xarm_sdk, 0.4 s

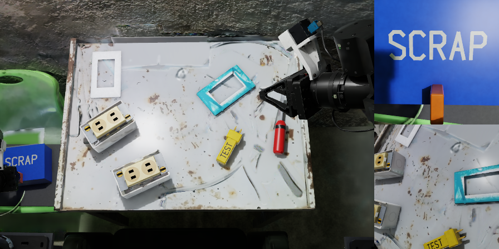R 282 -135 838, 26 71 -65, 56 -66 -50, 42. L 207 531 393, 29 3 -96, 12 -99 0, 33. Camera -1 -8 1504, 31 4 -95, 1 -100 -3
right.set_servo_cartesian([282.3, -134.7, 837.9, -142.7, -34.9, 16.5])
right.set_gripper_position(374)
left.set_servo_cartesian([207.5, 531.0, 392.5, 179.8, -16.7, 6.7])
left.set_gripper_position(299)

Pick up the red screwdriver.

right.set_servo_cartesian([281.6, -164.7, 780.8, -161.7, -4.5, 6.0])
right.set_gripper_position(392)
left.set_gripper_position(308)
